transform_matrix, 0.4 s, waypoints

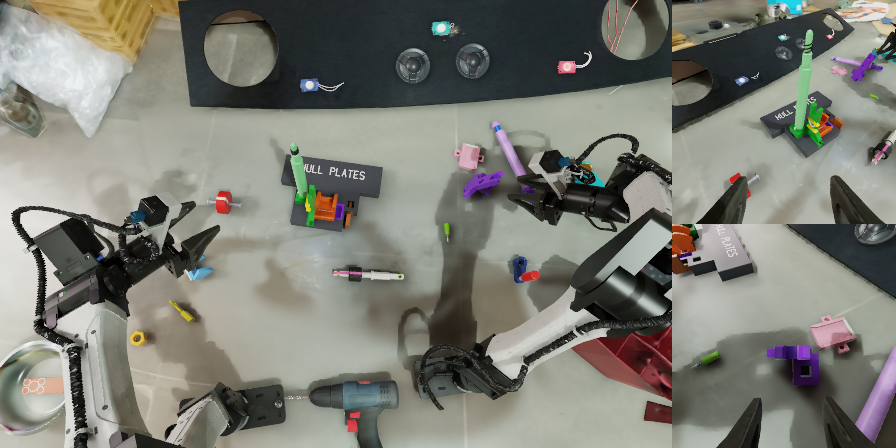R 339 -405 104, 54 61 -58, 75 -66 0, 43. L 323 211 224, 58 -74 -34, -79 -62 0, 59. Camera 87 17 829, 30 -5 -95, -15 -99 0
right matrix: 0.388 0.748 0.538 0.339 0.437 -0.663 0.608 -0.405 0.812 0.000 -0.584 0.104; gripper: 0.043
left matrix: 0.209 -0.786 0.582 0.323 -0.268 -0.619 -0.738 0.211 0.940 -0.002 -0.340 0.224; gripper: 0.059

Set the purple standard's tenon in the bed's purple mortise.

right matrix: 0.338 0.741 0.580 0.343 0.360 -0.671 0.648 -0.401 0.870 -0.009 -0.494 0.102; gripper: 0.044
left matrix: 0.207 -0.785 0.583 0.323 -0.269 -0.619 -0.738 0.211 0.940 -0.004 -0.340 0.224; gripper: 0.060
